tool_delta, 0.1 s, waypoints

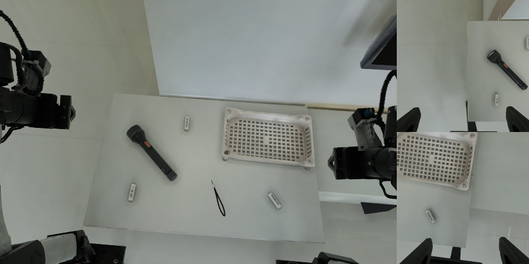R 361 644 259, -3 93 38, 100 1 5, 74. L -314 569 342, 3 88 47, 100 0 -6, 94. Camera 874, 2 89 46, 100 -2 0

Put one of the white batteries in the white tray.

R489483520502503489499
